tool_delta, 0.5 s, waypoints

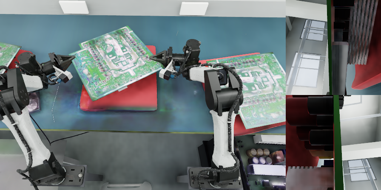R 42 701 518, -99 4 10, -3 -99 15, 3. L -331 713 529, 86 4 51, 4 99 -14, 3. Camera 820, 0 90 43, 100 0 0

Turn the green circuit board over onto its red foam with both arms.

R494535498498507491497 L521470492501506506497
